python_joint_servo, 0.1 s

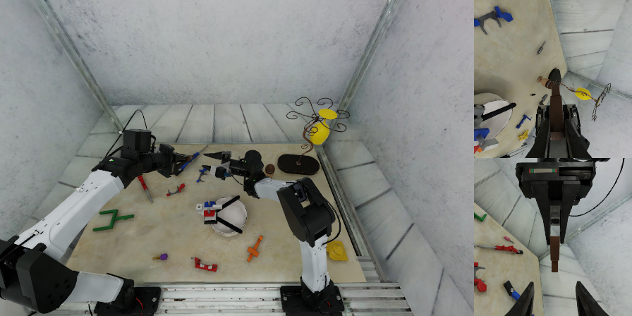R joints 28 118 70 59 -51 -45, 407 59 249, 19 98 12, 55 -20 81, 43. L joints -13 85 78 -30 25 -85, 397 132 274, 59 -59 -55, 54 -22 81, 12. Camera -55 -55 792, 66 -1 -75, -1 -100 0
right.servo_j([0.485, 2.061, 1.223, 1.037, -0.886, -0.793])
right.gripper.move(0.043)
left.servo_j([-0.235, 1.490, 1.353, -0.525, 0.442, -1.480])
left.gripper.move(0.012)

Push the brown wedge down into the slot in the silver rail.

right.servo_j([0.494, 2.082, 1.216, 1.050, -0.879, -0.793])
right.gripper.move(0.044)
left.servo_j([-0.244, 1.468, 1.340, -0.541, 0.479, -1.504])
left.gripper.move(0.000)
